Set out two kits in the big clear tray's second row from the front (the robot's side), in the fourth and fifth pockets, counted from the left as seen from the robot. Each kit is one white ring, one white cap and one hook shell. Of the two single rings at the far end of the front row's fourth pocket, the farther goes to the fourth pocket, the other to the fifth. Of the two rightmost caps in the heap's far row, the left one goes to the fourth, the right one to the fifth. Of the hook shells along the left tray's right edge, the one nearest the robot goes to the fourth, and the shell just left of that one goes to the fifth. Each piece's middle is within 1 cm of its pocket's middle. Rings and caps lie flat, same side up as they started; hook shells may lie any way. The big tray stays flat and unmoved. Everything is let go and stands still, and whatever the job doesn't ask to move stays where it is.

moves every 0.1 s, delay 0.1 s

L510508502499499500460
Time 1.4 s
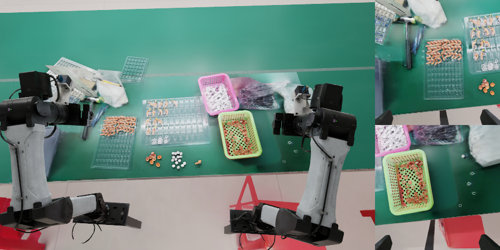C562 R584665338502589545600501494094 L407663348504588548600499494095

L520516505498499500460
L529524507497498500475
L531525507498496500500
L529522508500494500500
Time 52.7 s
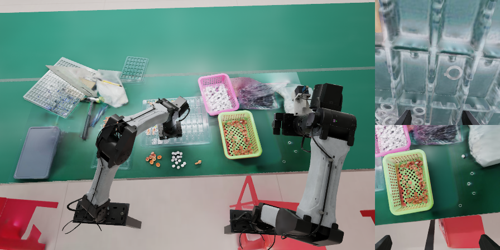C562 R584665338502589545600501494094 L480742361499600498598501518055

L498499499
L498499499
L498498499
L498497499
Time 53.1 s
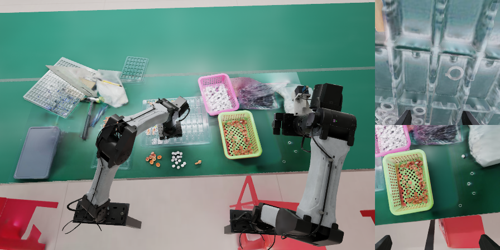C562 R584665338502589545600501494094 L480742361499600498598501519055

L498495499
L499494499
L500491500
L500488501
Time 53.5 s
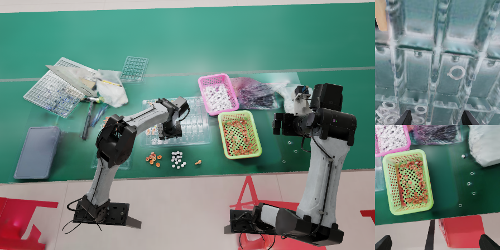C562 R584665338502589545600501494094 L479741360498600498598502519055

L501485501
L501482502
L502479503
L503477504503501498500
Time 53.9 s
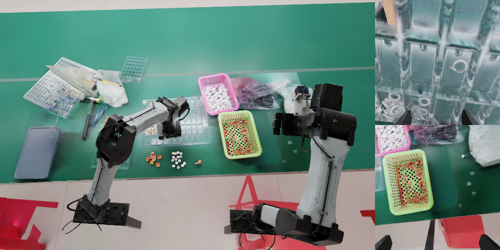C562 R584665338502589545600501494094 L478739359496600495598505519055

L504479506503501497500
L504482507504501497500
L506482508505501496500
L506484508505501496500
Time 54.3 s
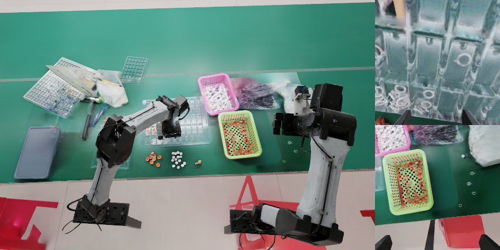C562 R584665338502589545600501494094 L478738358495600493598506519055

L506484509505501496500
L506484509505501496500
L506484509505501496500
L505486507504501497500
L504490505503501497500
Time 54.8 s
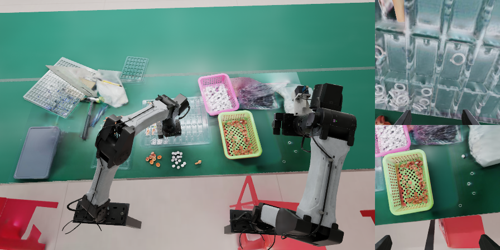C562 R584665338502589545600501494094 L478736360497600496598504519055

L502496502
hold
L500503499
L501504499
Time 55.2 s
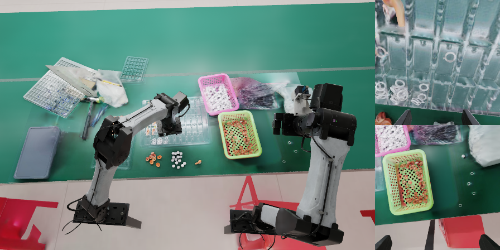C562 R584665338502589545600501494094 L479733361499600498598502519055

L500504499
L500503499
L499503498
L500503498
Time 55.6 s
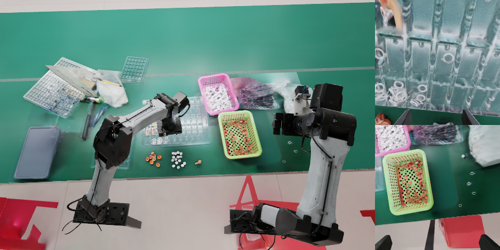C562 R584665338502589545600501494094 L480733361499600498598501519055

L499503498
hold
hold
hold
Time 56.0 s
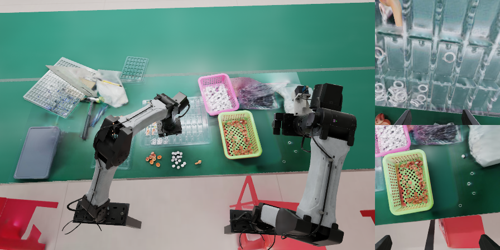C562 R584665338502589545600501494094 L479734360499600498598501519055

hold
L500501500500523500461
L500501500500547500461
L500501500499566499480
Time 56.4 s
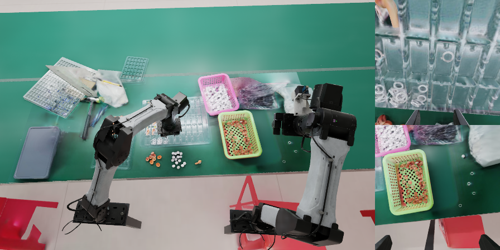C562 R584665338502589545600501494094 L479734360499600498600501509027

L500500500499575499500
L499501501499580499500
L500501500499583499500
L499500501499584499500
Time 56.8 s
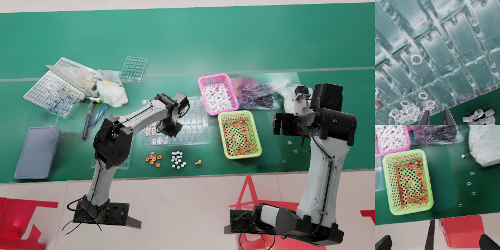C562 R584665338502589545600501494094 L480734361499600497582499443017

L499501501499585499500
L492495499501563499500
L486490498502542499500
L485491499502523499500
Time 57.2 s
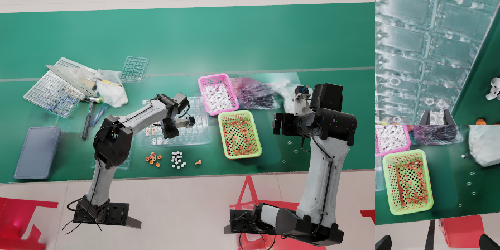C562 R584665338502589545600501494094 L479734360498600496524496403017

L488491505504512498500
L492496508504506498500
L493502506503503499500
L494502505
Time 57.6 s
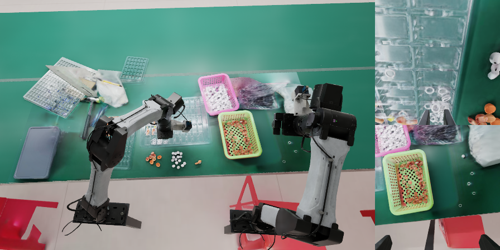C562 R584665338502589545600501494094 L475733359499600497510497401017

L496500505
L498497506
L499495506
L499494505
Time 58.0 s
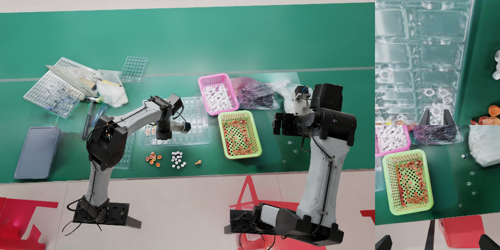C562 R584665338502589545600501494094 L474735359499600497509497400017

L499494505
L498494505
L499495504
L499496503
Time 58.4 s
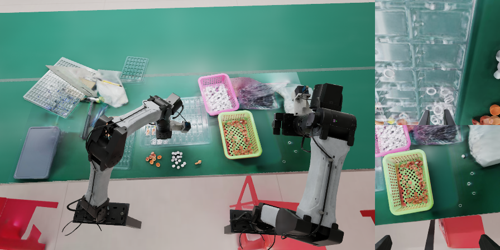C562 R584665338502589545600501494094 L474734360499600498509498400017

L500498502
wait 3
L500507501
L501512501
L500514501
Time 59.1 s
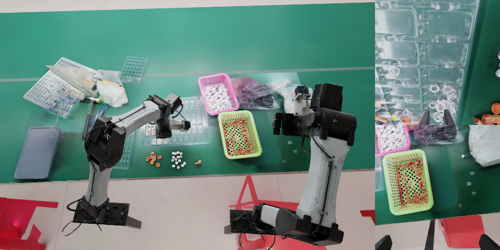C562 R584665338502589545600501494094 L474734361500600499509499400017

L500517500
L499518499
L499519499
L498521498497500502500
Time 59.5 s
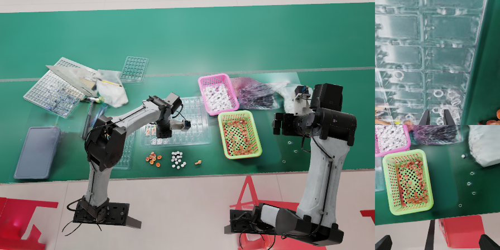C562 R584665338502589545600501494094 L474735362501600501509501400017

L498522498497500502500
L497524497496500502500
L497526496496500503500
L496525496495500503500
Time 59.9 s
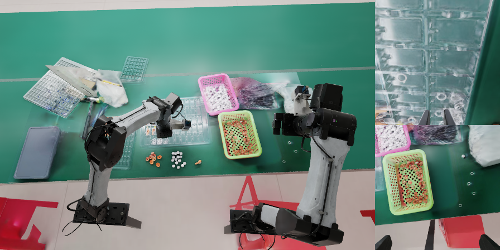C562 R584665338502589545600501494094 L475736363502600503509502400017

L497523495495500503500
L497520495495500503500
L497518495496500502500
L497517495496500502500
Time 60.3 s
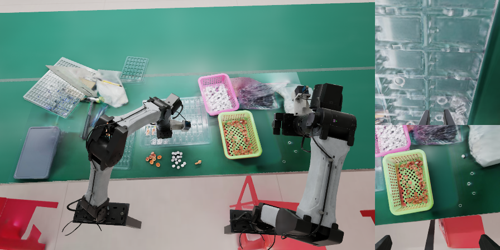C562 R584665338502589545600501494094 L475737363502600502509502400017

L497518495496500502500
L497516494496500502500
L498511495497500502500
L499508496
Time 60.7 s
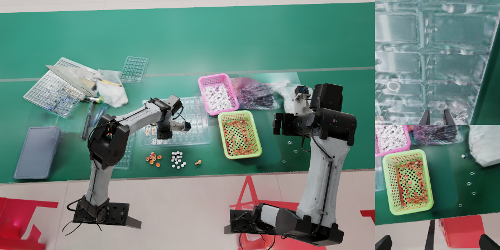C562 R584665338502589545600501494094 L474740363501600501509501400017

L499507496
L498507496
L499507496
L499507496
L499507497
L499507497
L499507496
L499507497
L499507496
L499506497
L499505497
L499503497
L499502497
L499499497
L499497497
L499493497
L499489497
L499486497
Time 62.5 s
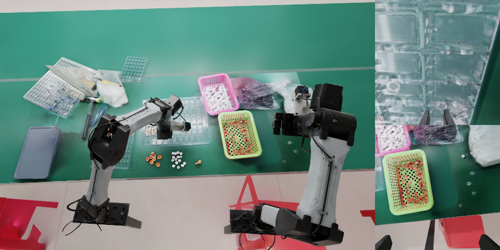C562 R584665338502589545600501494094 L474740363500600500509500400017

L499482497
L500482498
L502483501
L503484503
